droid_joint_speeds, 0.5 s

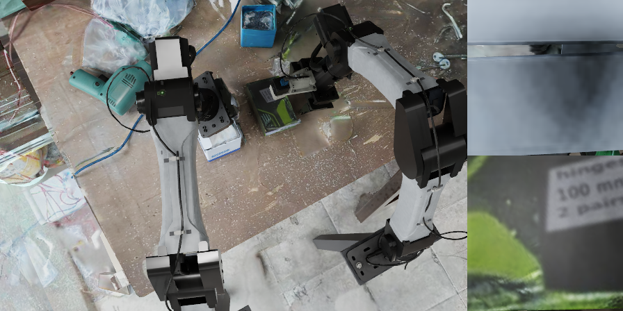R joints -9 120 82 -54 -28 -89, 386 -203 21, 6 47 -88, 98 -17 -3, 71. L joints -22 126 124 -76 32 -109, 399 -40 174, -3 -55 -83, 99 -10 3, 27. Camera 179 76 986, 16 -9 -98, -48 -88 0

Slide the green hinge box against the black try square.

[-0.01, 0.03, 0.02, -0.01, -0.02, -0.05, 0.24, 0.00, -0.01, -0.02, 0.01, 0.00, 0.00, 1.00]
